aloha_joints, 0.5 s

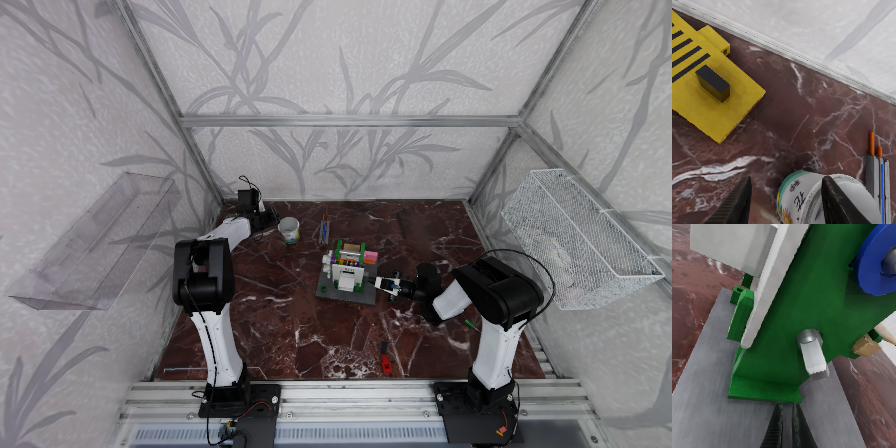R joints 20 116 27 67 -44 -44, 322 -67 52, 40 88 -26, 84 -25 48, 8. L joints 3 122 88 -12 11 -21, 564 300 95, 69 -15 -71, 17 -91 37, 50. Camera -51 61 800, 64 -1 -77, -1 -100 0
[0.055, 2.130, 1.534, -0.204, 0.190, -0.362, 0.53, 0.343, 2.022, 0.474, 1.174, -0.774, -0.775, 0.08]

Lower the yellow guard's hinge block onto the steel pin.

[0.070, 2.314, 1.450, 0.336, -0.148, -0.086, 0.54, 0.348, 2.005, 0.465, 1.176, -0.765, -0.779, 0.08]
